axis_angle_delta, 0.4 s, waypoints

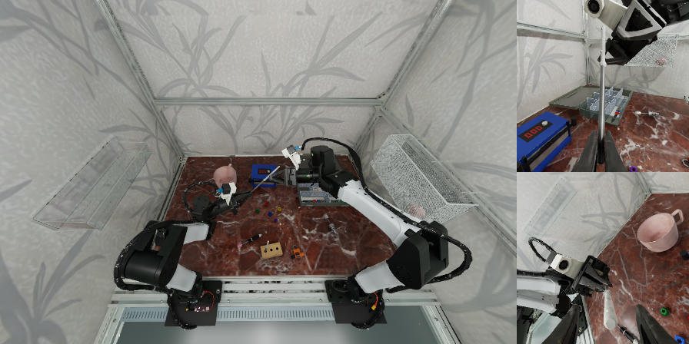R 344 -3 293, 18 94 -30, 65 -34 -68, 49. L 316 98 215, 39 -91 11, -92 -39 0, 6. Camera -45 55 798, 63 1 -77, 0 -100 -1

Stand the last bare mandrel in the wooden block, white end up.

right position: 0.8 0.8 0.1; rotation: 0.01 -0.89 -0.45 1.2; gripper: 4.4
left position: 0.0 0.0 0.0; rotation: -0.17 -0.64 0.75 0.1; gripper: 0.0
